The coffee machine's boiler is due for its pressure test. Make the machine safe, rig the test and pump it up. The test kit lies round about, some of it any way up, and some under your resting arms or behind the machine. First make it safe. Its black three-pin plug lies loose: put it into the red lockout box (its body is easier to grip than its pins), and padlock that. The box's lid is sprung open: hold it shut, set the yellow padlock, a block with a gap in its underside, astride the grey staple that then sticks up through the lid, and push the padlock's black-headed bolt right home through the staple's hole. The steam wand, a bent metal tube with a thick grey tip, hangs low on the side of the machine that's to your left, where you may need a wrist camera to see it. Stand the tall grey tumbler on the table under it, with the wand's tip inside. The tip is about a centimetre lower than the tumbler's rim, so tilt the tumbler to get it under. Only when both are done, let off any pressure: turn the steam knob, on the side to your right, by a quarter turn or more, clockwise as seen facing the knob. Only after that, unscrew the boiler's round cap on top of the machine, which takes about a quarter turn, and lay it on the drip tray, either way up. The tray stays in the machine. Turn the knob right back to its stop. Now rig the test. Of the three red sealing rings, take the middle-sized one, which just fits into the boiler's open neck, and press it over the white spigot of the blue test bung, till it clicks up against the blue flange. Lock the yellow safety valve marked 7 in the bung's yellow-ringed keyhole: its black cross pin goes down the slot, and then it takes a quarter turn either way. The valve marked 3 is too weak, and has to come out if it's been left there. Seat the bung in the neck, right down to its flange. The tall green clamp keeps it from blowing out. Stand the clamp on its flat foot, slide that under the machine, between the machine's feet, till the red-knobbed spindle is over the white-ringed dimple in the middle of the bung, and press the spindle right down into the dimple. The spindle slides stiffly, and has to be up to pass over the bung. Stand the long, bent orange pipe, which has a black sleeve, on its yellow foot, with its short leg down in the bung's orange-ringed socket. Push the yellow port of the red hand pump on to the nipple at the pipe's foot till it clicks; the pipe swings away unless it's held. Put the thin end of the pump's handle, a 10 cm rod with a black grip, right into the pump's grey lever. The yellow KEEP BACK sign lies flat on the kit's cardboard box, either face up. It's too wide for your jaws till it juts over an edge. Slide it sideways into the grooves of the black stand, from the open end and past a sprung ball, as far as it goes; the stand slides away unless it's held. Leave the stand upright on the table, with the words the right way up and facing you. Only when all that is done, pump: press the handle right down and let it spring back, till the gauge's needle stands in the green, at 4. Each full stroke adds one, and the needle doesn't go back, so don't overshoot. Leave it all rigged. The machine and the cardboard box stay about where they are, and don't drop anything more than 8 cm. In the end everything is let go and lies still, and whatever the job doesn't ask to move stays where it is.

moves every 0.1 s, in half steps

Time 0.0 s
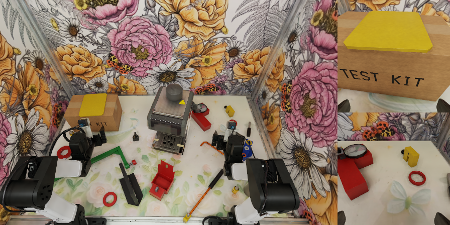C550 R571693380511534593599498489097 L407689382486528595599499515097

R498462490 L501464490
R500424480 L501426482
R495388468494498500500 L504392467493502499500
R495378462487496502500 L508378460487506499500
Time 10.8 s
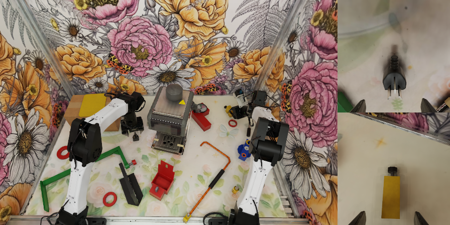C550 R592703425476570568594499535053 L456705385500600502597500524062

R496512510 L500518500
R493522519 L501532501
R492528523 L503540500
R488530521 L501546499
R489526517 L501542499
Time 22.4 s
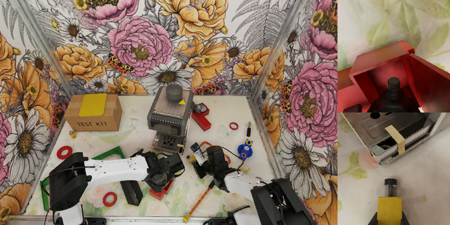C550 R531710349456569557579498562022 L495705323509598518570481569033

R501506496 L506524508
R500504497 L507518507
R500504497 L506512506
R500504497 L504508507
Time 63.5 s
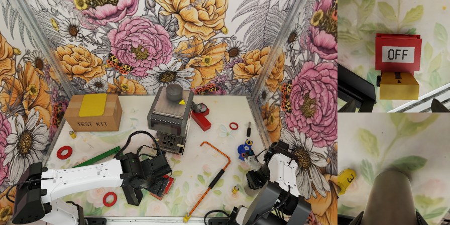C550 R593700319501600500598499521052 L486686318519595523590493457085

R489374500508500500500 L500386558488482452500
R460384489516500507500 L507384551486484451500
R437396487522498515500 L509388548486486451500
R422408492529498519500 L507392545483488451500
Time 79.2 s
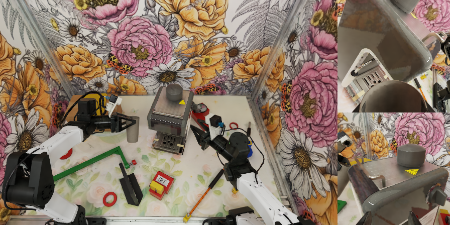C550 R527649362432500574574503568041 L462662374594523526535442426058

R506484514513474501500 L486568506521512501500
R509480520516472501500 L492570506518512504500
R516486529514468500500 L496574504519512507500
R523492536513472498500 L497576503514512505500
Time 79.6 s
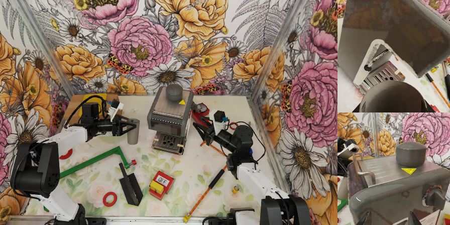C550 R530651367425499566566503575041 L462672377594523524532451419058

R526504542510466498500 L506586500507510510500
R526506542513460498500 L514586497506510514500
R525502538513466498500 L515572495505508513500
R525510535511466497500 L525578497500508517500
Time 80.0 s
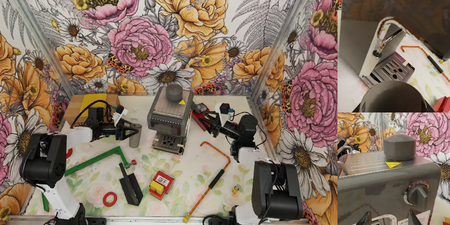C550 R535654376416499555555504583041 L463683378594527521531456416058

R523508528513464495500 L534582496498508520500
R529514539510464496500 L537584499496508521500
R523514525507474496500 L524566495493504519500
R519518518506476497500 L508544494493500513500
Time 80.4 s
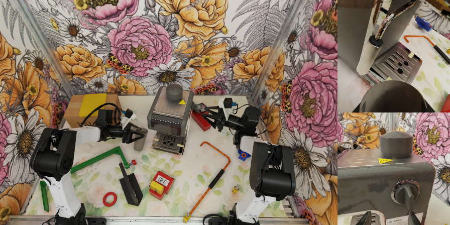C550 R539656382410499543543502590041 L468692378593534517531459414058

R519516515506478497500 L497526494495498509500
R523520525506480497500 L497520494494498506500
R526522525503484497500 L498518493493500504500
R522520518503486497500 L497518492493500504500
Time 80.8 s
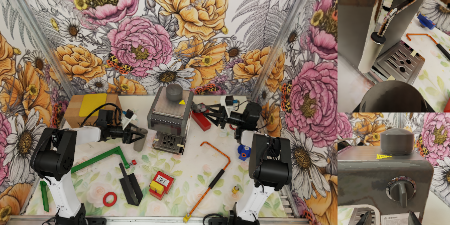C550 R541658386406499534534500594041 L468693378592535518532461414058

R519518515501488499500 L498516490492500503500
R517520514500488497500 L498514493493500502500
R519524515499490499500 L500510494
R519524515499492499500 L500506497
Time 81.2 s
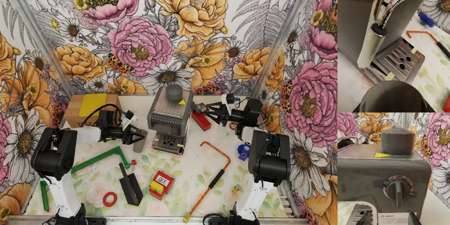C550 R542658388404499529529498596041 L468694377591537517532459415058

R520526517499492499500 L500504497
R516526512497494500500
R513522510
R511518505
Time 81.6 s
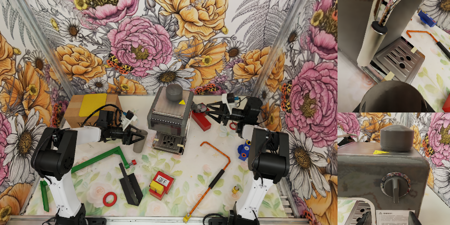C550 R543659389404499526526499596041 L468695377591537517532458415058

R511516505
R513516507
R513516507
R511514505
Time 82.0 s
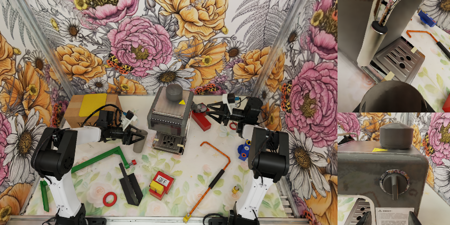C550 R544660389404499526526500596041 L468695377591537517532458415058

R506510503
hold
hold
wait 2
L512502520
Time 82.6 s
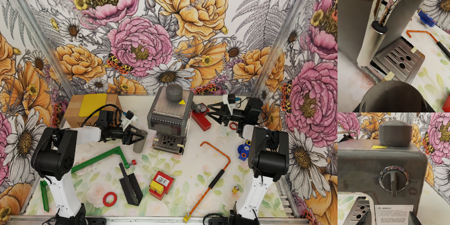C550 R544661389403499526526500597041 L468695377591537516532458415058

L523504536499500501500
L521502536
L523496542
L518496539
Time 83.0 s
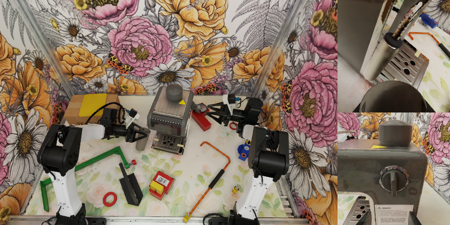C550 R544661389403499526526500597041 L471696382592537515531457415059

L518496542
L516494538510498498500
L512492531518498493500
L508492524518498493500
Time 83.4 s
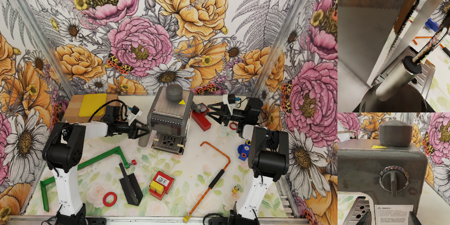C550 R544661389403499526526499597041 L474695387592534517531461413059

L506490520527498487500
L505490513534498482500
L505490513542500477500
L503490517546500475500
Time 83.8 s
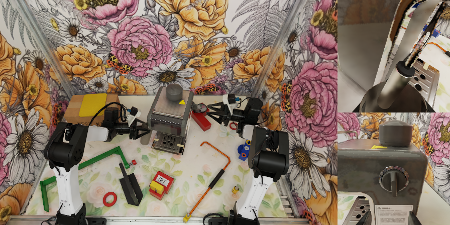C550 R544661389403499526526499597041 L475694388595523521527472408059

L503492520548498474500
L502496521548496474500
L500500520542494477500
L499506518536492479500
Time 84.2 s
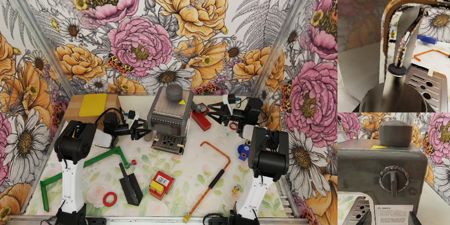C550 R544661389403499526526499597041 L476694389598505521521491403059

L495504514524492487500
L493504513510490493500
L495504514500490497500
L496506513499492499500
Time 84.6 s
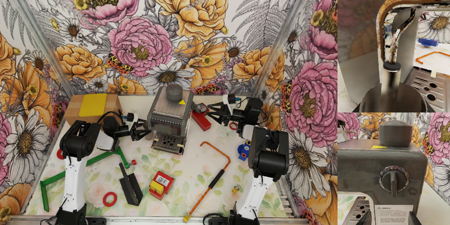C550 R544661389403499526526499597041 L476694389598499521521498402059

L495506514499492499500
L493506513497492500500
L496506513497492500500
L497506509497494500500
